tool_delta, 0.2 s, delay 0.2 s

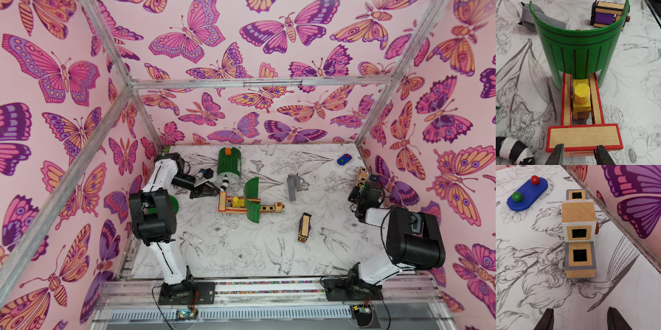R 514 828 495, 39 55 74, 88 1 -48, 41. L -145 727 441, 83 56 -3, -4 -1 -100, 26. Camera 888, -1 78 62, 100 1 0

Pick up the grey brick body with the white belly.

R503503510503505498501 L500500500500500500499
